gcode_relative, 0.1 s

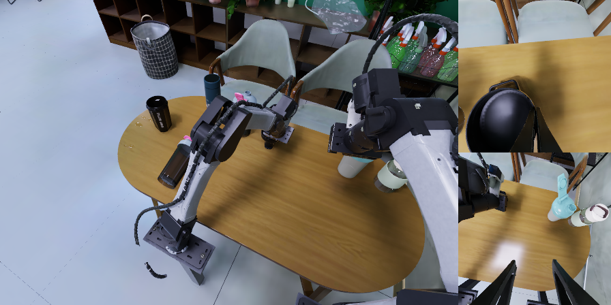R 334 -90 292, 53 7 -85, 22 -97 5, 55. L 536 94 52, 59 -12 -80, -13 -99 5, 5. Camera -119 3 714, 56 28 -78, 46 -89 0

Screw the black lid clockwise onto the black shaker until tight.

T1 G91 G1 X0.0 Y0.0 Z0.0 A0.0 B0.0 C0.0 S55.8
T2 G91 G1 X0.3 Y0.0 Z12.5 A0.0 B0.0 C0.0 S0.0
